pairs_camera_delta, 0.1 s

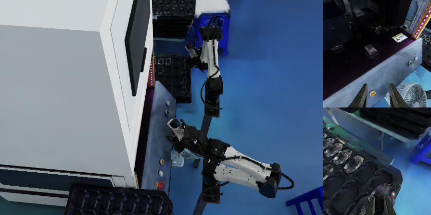R 170 -319 2024, -48 -26 84, 82 -48 32, 13. L 39 119 1362, -67 -24 71, 66 -64 40, 32. Camera 1431, 0 -53 -85

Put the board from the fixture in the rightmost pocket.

R: position x=-13 y=-17 z=+24 rotation rx=-0.1 ry=+0.0 rz=-0.2 grip=-8 | L: position x=+0 y=+0 z=+0 grip=+1
